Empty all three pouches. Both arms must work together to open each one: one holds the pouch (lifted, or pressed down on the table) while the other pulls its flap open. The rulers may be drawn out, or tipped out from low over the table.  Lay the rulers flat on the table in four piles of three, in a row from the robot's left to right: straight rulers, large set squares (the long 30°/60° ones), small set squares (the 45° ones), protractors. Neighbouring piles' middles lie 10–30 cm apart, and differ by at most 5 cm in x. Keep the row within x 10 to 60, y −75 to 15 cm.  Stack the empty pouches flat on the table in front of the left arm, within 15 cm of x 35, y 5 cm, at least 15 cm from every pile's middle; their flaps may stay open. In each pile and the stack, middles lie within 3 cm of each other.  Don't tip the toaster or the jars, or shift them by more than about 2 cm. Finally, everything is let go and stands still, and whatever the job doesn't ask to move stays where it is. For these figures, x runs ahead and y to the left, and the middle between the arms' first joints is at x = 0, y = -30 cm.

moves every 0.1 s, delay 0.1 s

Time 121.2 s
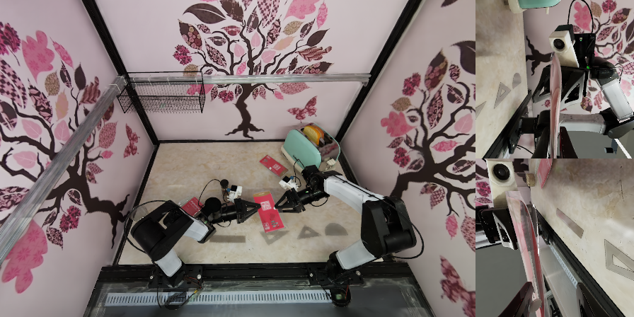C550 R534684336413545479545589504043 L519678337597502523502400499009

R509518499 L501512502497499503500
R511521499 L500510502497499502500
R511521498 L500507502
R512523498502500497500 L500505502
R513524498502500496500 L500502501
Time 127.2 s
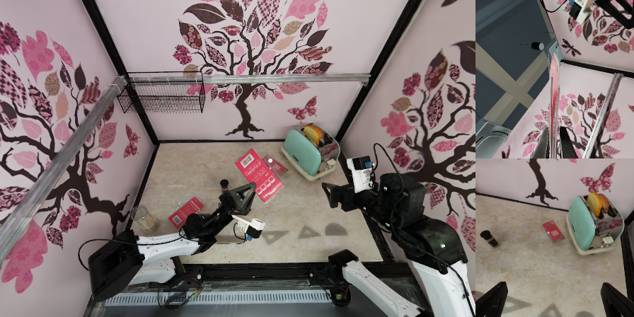C550 R574628334478548585597501524091 L511623327569439539551580533009

hold
hold
hold
L503507504499498501500
L507514508497495504500
L513526515494491508500
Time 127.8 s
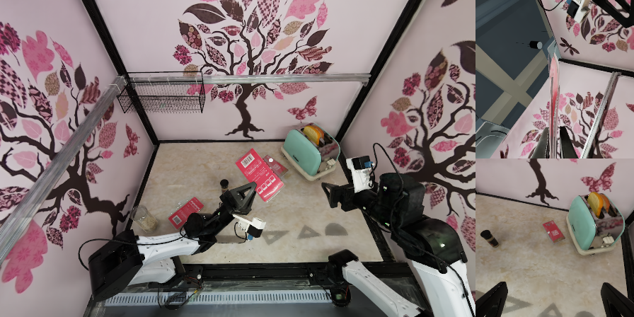C550 R574628335478548585597501524091 L512623328570441541550580532009

L517533520493487510500
L516533521493487510500
L516535524492486511500
L514534524492485511500
L513529522493486509500
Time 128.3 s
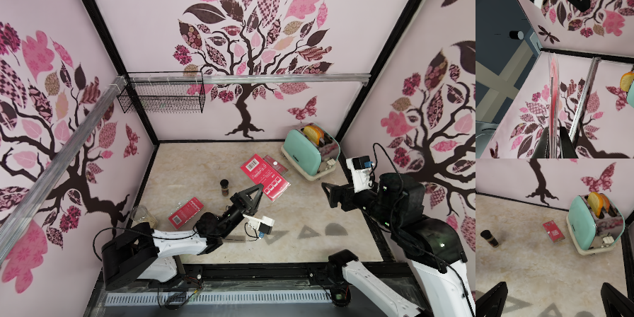C550 R574628335478548585597501524091 L518634333570452553537588530009

L514533522493486509500
L514535523492485509500
L513533522492486508500
L513534522492486508500
L513534523491485508500
